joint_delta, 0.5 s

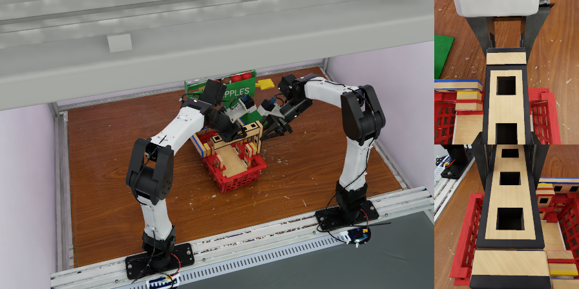R joints 15 99 74 -62 -60 -85, 275 -94 170, -16 84 -51, 98 18 -2, 31. L joints -41 89 78 -40 26 29, 261 -17 217, 13 -70 -70, -98 -19 0, 31. Camera -598 311 1164, 65 -19 -74, -27 -96 1

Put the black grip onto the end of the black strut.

R516496496507483503469 L491507509564532505497
